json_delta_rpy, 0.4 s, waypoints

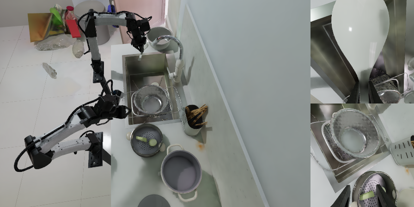R 226 -171 421, 63 37 -68, 77 -46 45, 40. L 359 326 389, 19 -6 -98, 93 -30 20, 14. Camera 324 -612 1245, 7 49 -87, 99 -14 0

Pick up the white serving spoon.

{"right": {"position": {"x": -5.1, "y": 51.8, "z": 4.3}, "rotation": {"roll": -14.0, "pitch": -11.6, "yaw": 25.6}, "grip": 0.42}, "left": {"position": {"x": -50.0, "y": -117.8, "z": 9.8}, "rotation": {"roll": -9.1, "pitch": -9.0, "yaw": -20.6}, "grip": 0.00}}
